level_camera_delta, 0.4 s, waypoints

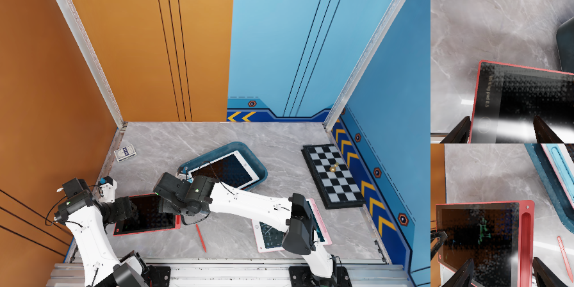R -142 706 315, -42 86 28, 90 42 7, 68. L -312 733 305, 17 90 40, 93 -28 22, 71. Camera 875, 0 77 64, 100 0 0

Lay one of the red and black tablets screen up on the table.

R447523510514516512499 L511535456491508484499
